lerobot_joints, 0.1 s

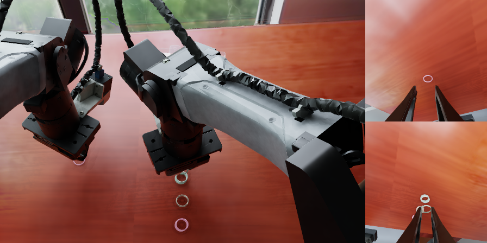R joints 38 115 86 -61 0 16, 293 2 45, 0 0 -100, 38 -93 0, 20. L joints -8 107 72 -56 0 21, 327 184 35, -1 1 -100, -49 -87 0, 35. Camera -1 0 696, 50 0 -87, 0 -100 0
{"right_j1.pos": 38.4, "right_j2.pos": 114.8, "right_j3.pos": 85.8, "right_j4.pos": -61.1, "right_j5.pos": 0.3, "right_j6.pos": 16.2, "right_grip.pos": 21, "left_j1.pos": -8.2, "left_j2.pos": 106.6, "left_j3.pos": 72.3, "left_j4.pos": -56.1, "left_j5.pos": -0.3, "left_j6.pos": 21.4, "left_grip.pos": 37}

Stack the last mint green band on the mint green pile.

{"right_j1.pos": 38.5, "right_j2.pos": 114.9, "right_j3.pos": 84.2, "right_j4.pos": -59.3, "right_j5.pos": -0.1, "right_j6.pos": 16.4, "right_grip.pos": 17, "left_j1.pos": -8.3, "left_j2.pos": 106.7, "left_j3.pos": 70.8, "left_j4.pos": -54.6, "left_j5.pos": 0.1, "left_j6.pos": 21.6, "left_grip.pos": 38}
